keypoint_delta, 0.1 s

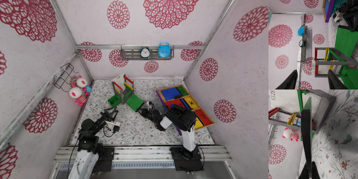R 33 736 376, -82 17 55, 31 94 16, 6. L -127 560 286, 66 -1 75, 0 100 1, 60. Camera 800, 0 77 64, 100 0 0

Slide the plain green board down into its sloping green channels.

R503499506497486497491475498 L500500500500495500500504500
